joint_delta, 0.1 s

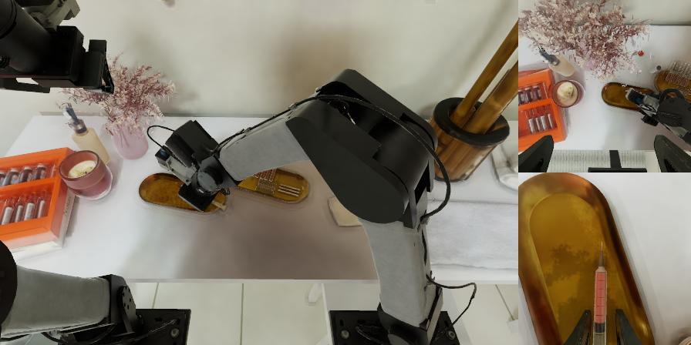R joints 53 118 70 -10 4 -11, 296 148 19, 37 38 -85, 86 -49 15, 24. L joints 12 76 97 -84 5 11, 271 273 320, 47 1 -88, 0 -100 -1, 92. Camera -89 7 573, 62 0 -78, 1 -100 1

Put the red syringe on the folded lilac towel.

R500501504495497501501
